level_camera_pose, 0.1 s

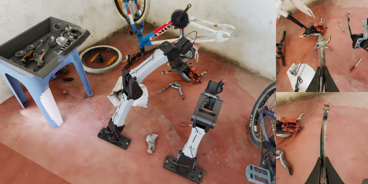R 468 879 792, 43 64 64, 73 17 -67, 13. L 242 670 831, 38 78 49, 58 21 -79, 11. Camera 983, 0 72 69, 100 1 0
R617720448543564564573517433013 L561667458538578549558521421011

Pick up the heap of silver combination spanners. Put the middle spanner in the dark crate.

R613712449543557570574522436000 L550652456534567566566534433000
